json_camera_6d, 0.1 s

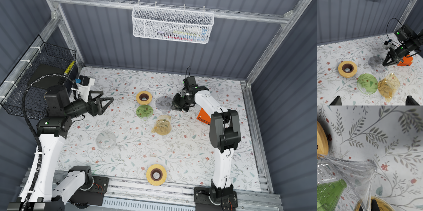R 81 9 1040, -54 29 79, 77 56 31, 5. L -219 -36 750, 68 -38 63, 73 37 -57, 69. Camera 956, 3 -54 -84
{"right": {"position": [0.081, 0.009, 1.040], "rotation": [0.353, -0.774, 0.525, 0.766, 0.562, 0.313], "gripper": 0.005}, "left": {"position": [-0.219, -0.036, 0.750], "rotation": [0.018, -0.845, -0.534, 0.732, 0.375, -0.569], "gripper": 0.069}}

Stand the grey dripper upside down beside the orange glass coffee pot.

{"right": {"position": [0.082, -0.013, 1.006], "rotation": [0.353, -0.775, 0.524, 0.765, 0.561, 0.315], "gripper": 0.000}, "left": {"position": [-0.214, -0.035, 0.751], "rotation": [0.000, -0.871, -0.492, 0.720, 0.341, -0.604], "gripper": 0.070}}
